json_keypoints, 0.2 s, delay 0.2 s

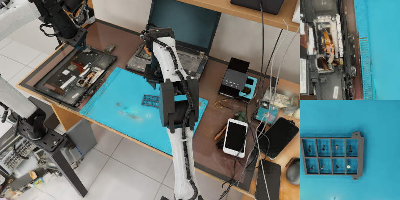R 363 -4 107, 3 3 -100, 35 -94 -2, 16. L 288 278 244, 36 0 -93, -3 -100 -2, 17. Camera -178 -288 809, 53 31 -79, 51 -86 0
{"right": {"points": [359.2, -7.2, 226.7, 356.6, 13.2, 107.1, 369.3, -20.8, 106.5]}, "left": {"points": [245.0, 277.9, 356.1, 287.4, 259.6, 243.8, 288.7, 296.7, 244.4]}}

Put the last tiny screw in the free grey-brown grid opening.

{"done": true}
